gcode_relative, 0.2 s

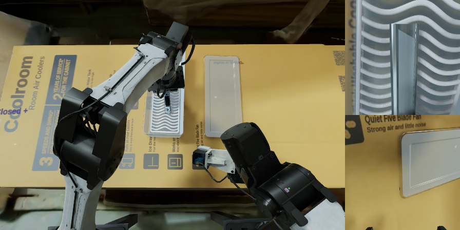R 213 -159 111, 48 -4 -88, 87 -8 48, 56. L 425 15 29, 12 0 -99, 6 -100 1, 19. Camera 102 6 701, 33 -1 -94, -3 -100 0

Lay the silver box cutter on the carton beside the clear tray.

T1 G91 G1 X0.0 Y0.0 Z0.0 A0.0 B0.0 C0.0 S56.6
T2 G91 G1 X-1.3 Y0.3 Z31.1 A0.3 B-0.1 C0.3 S0.0
